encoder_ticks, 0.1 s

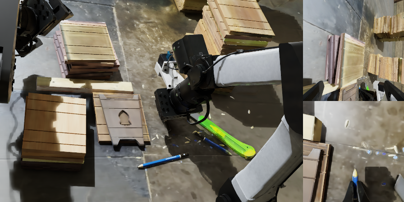R joints 8 90 41 -21 0 0, 307 -189 15, 34 4 -94, 13 -99 0, 7. L joints -8 104 65 -4 36 -46, 450 68 134, 51 -66 -55, 10 -59 80, 94. Camera -252 200 738, 59 -37 -72, -23 -93 28
2134,3078,2514,1813,2050,2049,7,1957,3230,2792,1998,2455,1530,94

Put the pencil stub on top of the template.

2155,3023,2571,1675,2057,2074,0,1957,3230,2795,1997,2453,1530,94
